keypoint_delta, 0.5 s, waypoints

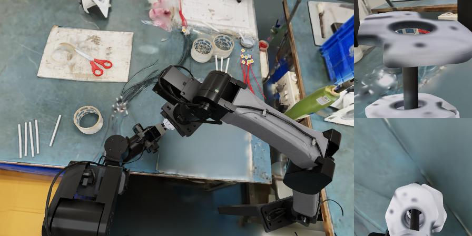R 66 579 239, -18 97 19, 71 26 -65, 41. L 45 653 248, 79 6 61, 59 24 -77, 7. Camera 744, 12 91 39, 99 -13 0

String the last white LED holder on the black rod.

R495512504509503494502498500 L500500500496499505504502495
